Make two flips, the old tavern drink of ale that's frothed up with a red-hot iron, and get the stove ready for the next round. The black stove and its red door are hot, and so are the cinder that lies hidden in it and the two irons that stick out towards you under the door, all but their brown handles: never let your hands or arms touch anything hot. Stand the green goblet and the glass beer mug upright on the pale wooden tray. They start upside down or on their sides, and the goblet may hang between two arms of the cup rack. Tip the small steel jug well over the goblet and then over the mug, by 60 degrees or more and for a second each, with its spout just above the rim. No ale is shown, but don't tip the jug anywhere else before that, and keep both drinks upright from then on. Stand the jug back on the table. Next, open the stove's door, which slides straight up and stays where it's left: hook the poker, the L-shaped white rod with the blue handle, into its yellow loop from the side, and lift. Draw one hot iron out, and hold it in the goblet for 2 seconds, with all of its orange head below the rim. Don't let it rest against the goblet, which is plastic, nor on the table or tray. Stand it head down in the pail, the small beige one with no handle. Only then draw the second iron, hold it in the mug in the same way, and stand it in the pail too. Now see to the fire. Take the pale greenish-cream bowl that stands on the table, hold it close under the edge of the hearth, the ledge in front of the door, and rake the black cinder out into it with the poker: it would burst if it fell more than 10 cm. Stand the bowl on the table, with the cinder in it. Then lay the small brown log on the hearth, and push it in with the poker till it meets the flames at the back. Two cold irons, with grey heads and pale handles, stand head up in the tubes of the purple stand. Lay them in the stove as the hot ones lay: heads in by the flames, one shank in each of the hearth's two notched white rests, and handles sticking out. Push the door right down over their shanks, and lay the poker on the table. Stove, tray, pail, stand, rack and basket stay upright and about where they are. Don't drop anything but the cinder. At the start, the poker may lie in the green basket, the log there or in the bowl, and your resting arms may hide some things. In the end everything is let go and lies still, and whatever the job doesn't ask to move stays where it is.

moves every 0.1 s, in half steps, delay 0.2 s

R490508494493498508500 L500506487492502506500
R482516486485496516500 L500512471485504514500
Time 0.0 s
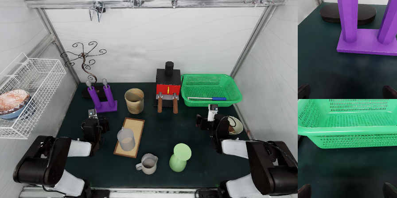C549 R586677373505546589600501494094 L426682370476544586597504525094

R470522470472496529500 L505508449474510525500
R458520458463496538500 L508500432470516534500
R446512442452500547500 L509494416462526547500
R438516425440502555500 L507500404456532556500
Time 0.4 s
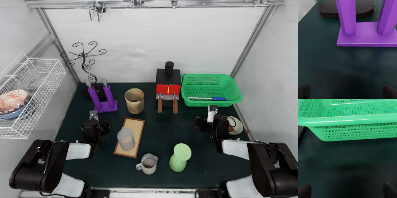C549 R584679370499554584599509495094 L428682365477548584597513520094

R433520410428504559500 L510504396451538561500
R434522399422508559500 L515506391449540564500
R432522389417512557500 L525512389452540552500
R433520381413516555500 L533516387455538539500
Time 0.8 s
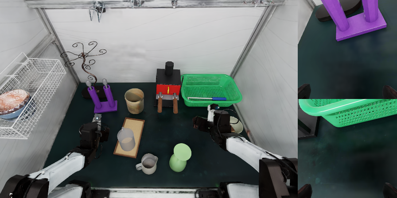C549 R575678362483571569594533489094 L432676352480553582593538499094

R436512380411520551500 L550514386460538519500
R441504380410524549500 L566506387466538503500
R443500381411526545500 L576490400476532483500
R444500378406528540500 L580480411485524467500
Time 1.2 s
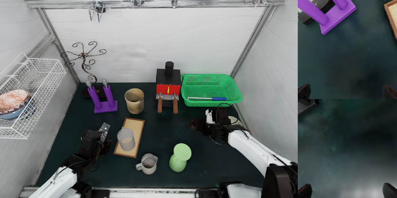C549 R566678349468585542582547467094 L443676336493562578584546470094

R444498378404528535500 L579474434495510452500
R447490379402528531500 L578468454502500439500
R449484383402530527500 L567462477507488435500
R452478385402530522500 L557458495509480436500
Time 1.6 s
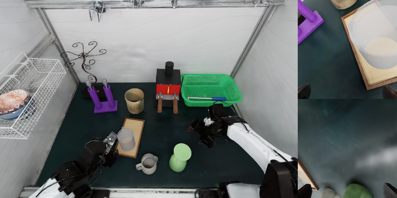C549 R558677335455588512567543440094 L459671324520562576585528455094

R456476393407528518500 L545466507510478442500
R461474404412524515500 L537472513510480451500
R466476419425520509500 L521482517506484466500
R471478430435516507500 L514486515505488478500
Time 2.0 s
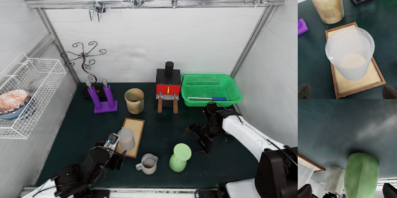C549 R551675323446583485555522419094 L468666322533553578591505459094

R480482443451512504500 L506490513503492488500
R490488456465508501500 L502494508503494492500
R494490465473504499500 L499496507503494496500
R496490469478502500500 L500498504
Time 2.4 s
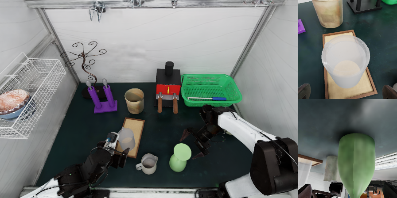C549 R548673318442577473549507413094 L470665323535550580592498462094

R497492470479500499500 L497498504
R498490472482500500500 L495498504
R498490472482500500500 L496498502
R500492476484500499500
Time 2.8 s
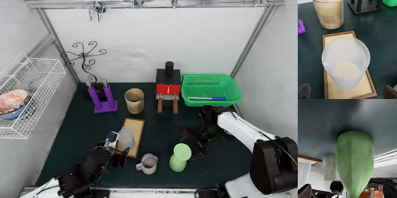C549 R548673317442576471549504413094 L470665324534549580593497463094

R499494480488500499500
R500496487493500499500
R501498493
hold
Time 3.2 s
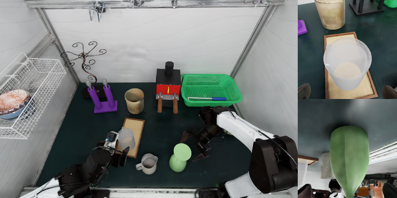C549 R548672314442574466549499413094 L469664324533549581593497464094

hold
hold
hold
L493502499499502512500
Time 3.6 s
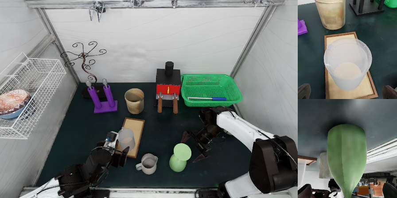C549 R548672314442574466549498413094 L469664324533549581593497464094

L488504497497504521500
L484502494492512539500
L483496493488518554500
L490484494482530569500
L492482493476536580500
L498484496468544586500
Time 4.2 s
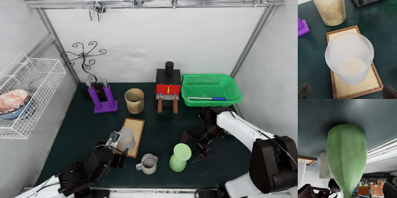C549 R548672314442574466549498413094 L469664323527558577589515458094

L503486496460550588500
L504488498453554582500
L505490496447558579500
L506492495439562571500
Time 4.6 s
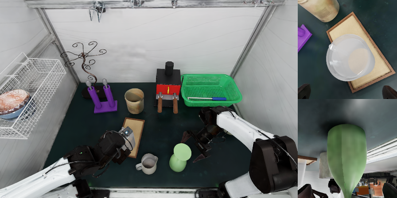C549 R548672314442574466549498413094 L471661326512577562567540438094

L509490496434564567500
L511494499433564559500
L512498501431566555500
L503498496432560548500
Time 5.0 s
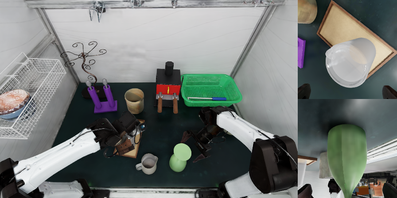C549 R548672314442574466549498413094 L476659330496592539534537414094

L497494495432552543500
L490498487439540535500
L483502484446532530500
L477510475459520522500
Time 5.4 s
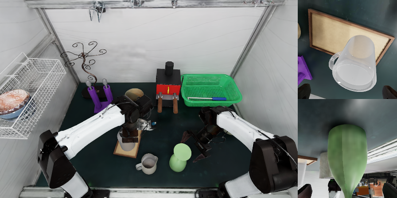C549 R548672314442574466549498413094 L481659336484597517505518402094

L475512476470512516500
L477506475478506510500
L481502478482502509500
L482502480484500508500
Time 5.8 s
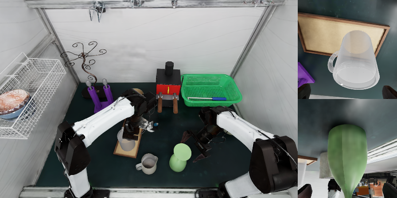C549 R548672314442574466549498413094 L480660336478597509496508400094

L483502479486500507500
L484502481485500505500
L484502481485500505500
L485502483486500504500
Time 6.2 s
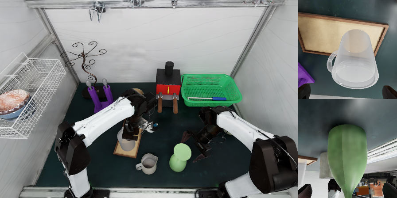C549 R548672314442574466549498413094 L479660335477597508495507400094

L491500486491500504500
L496498491495500503500
L500498496
hold
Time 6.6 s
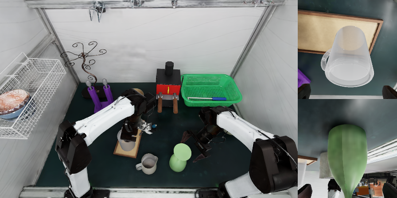C549 R548672314442574466549498413094 L477661333475597503495501400094

hold
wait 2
L501506506504510505500
L501510511506518508500
L502520510509528514500
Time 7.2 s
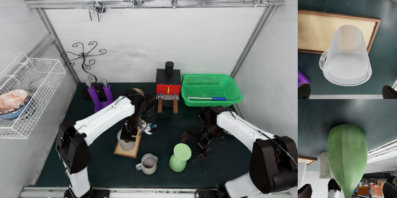C549 R548672314442574466549498413094 L477661333474597502495501400094

L503530505509534518500
L503536501507534519500
L503534505508530516500
L494546516509520509500
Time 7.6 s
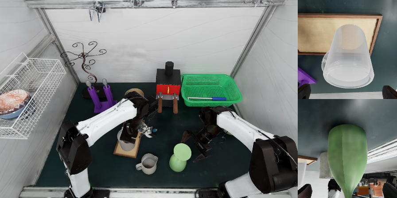C549 R548672314442574466549498413094 L477664332469595507481501402094

L486560522508512503500
L478568519505506502500
L475566518506504499500
L480550518508502498500
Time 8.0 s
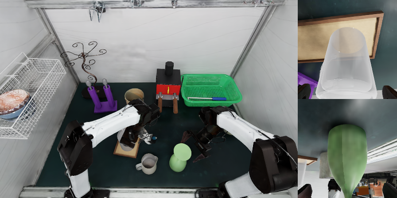C549 R548672314442574466549498413094 L475673332464593509473499404094

L486536518510502498500
L492520515509502496500
L492514511508500498500
L490508507506498499500
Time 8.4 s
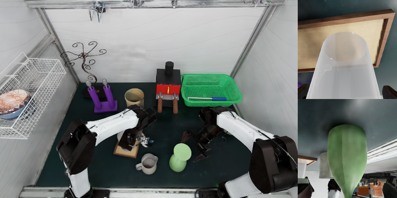C549 R548672314442574466549498413094 L472680333464593509473498404094

L492502506506500499500
L492500506
L492498506
L491498504
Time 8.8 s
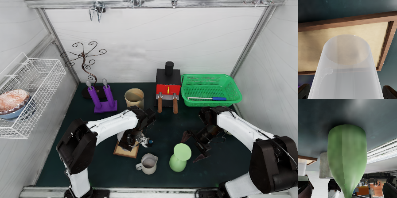C549 R548672314442574466549498413094 L472682333465593509473499404094

L491498504
L493496503
L498492505
L500492504
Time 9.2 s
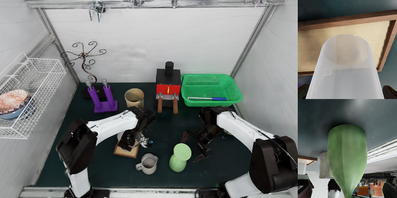C549 R548672314442574466549498413094 L471682333464593509473499404094

L501496502
hold
hold
hold
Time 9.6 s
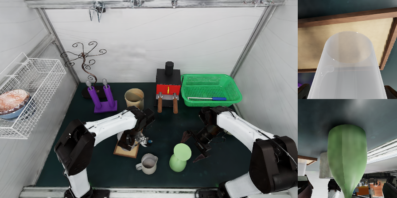C549 R548672314442574466549498413094 L471681334465593511473501404094

L499500498500500500460
L499500498500500500460
L500500500500500500460
L500500500500498500460
L500500500500498500460
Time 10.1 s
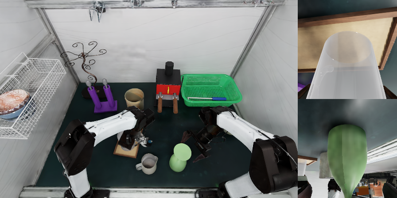C549 R548672314442574466549498413094 L471681334465593511473501404083

L496484495496500502490
L493470490495500504490
L494446492
L495424494
L503424507507494492490
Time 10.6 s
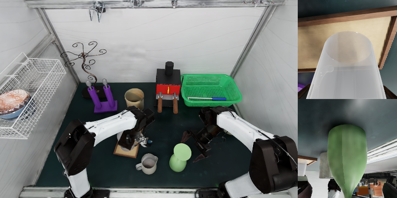C549 R548672314442574466549498413094 L471680333464593510473499404083

L507436514512492483490
L503448530523484469490
L504452547535478457490
L502458570548476442490
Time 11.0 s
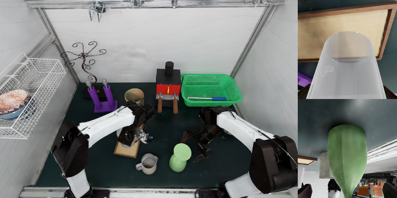C549 R548672314442574466549498413094 L472672335469594513475505403083

L503464581557476433490
L504468593563474423490
L510466606569474416490
L513462611570474409490
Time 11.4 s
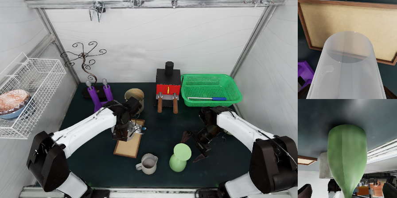C549 R548672314442574466549498413094 L467669342491595530495529405083

L515452615572474404490
L511444608570474400490
L508434600569474398490
L495434587565476398490
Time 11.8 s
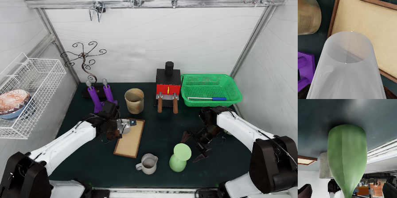C549 R548672314442574466549498413094 L460674351516585551528546415083

L481432577560478398490
L460438561557482406490
L444438549557486415490
L431448537554488432490
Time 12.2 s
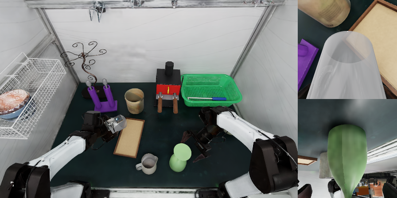C549 R548672314442574466549498413094 L451679355533566567564536433083

L425462529548492446490
L434462525544496461490
L443460525541498474490
L467466524534502488490
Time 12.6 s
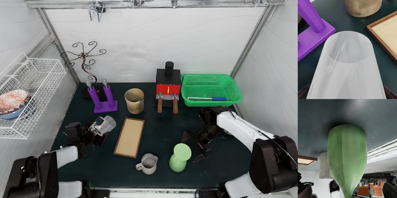C549 R548672314442574466549498413094 L435684356537550579584518449083

L487474524529506495490
L500472522524508500490
L504470518522508500490
L505470515518508500490
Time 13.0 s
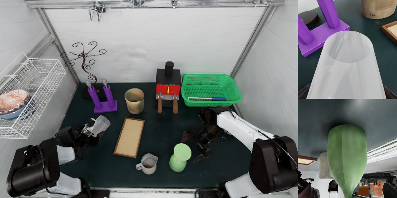C549 R548672314442574466549498413094 L430685357536543583587517453083

L505468515518508500490
L506468517518508500490
L506468517518508500490
L503470516518508500490
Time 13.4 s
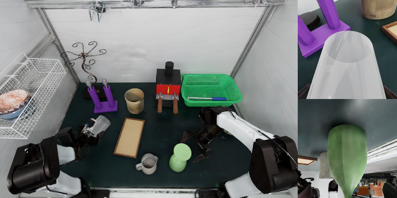C549 R548672314442574466549498413094 L430685357536542583587517453083

L501470517516506501490
L499472516515504504490
L498476514511502504490
L496482511508500503490
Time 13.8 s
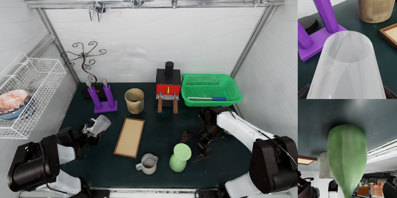C549 R548672314442574466549498413094 L431684357540539583586517451083

L497488508
L497494504
hold
hold
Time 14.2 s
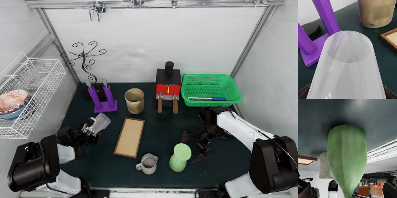C549 R548672314442574466549498413094 L431682358539536584585520452083

hold
L499502503501498502490
L497506504503498501490
L499514503
L498526501
L501530497
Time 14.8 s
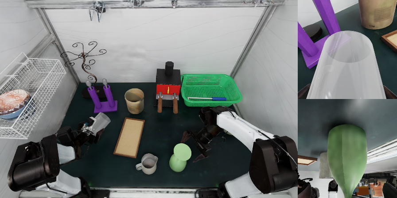C549 R548672314442574466549498413094 L430682359539535585585521452083

L500530496
L503526492
L504524489496498500490
L506522488
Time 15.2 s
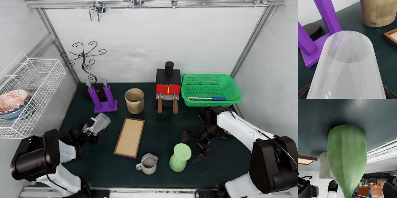C549 R548672314442574466549498413094 L430685360539534586585522452083

L503518488
L503520488495498498490
L503520488493498499490
L505520487493498499514
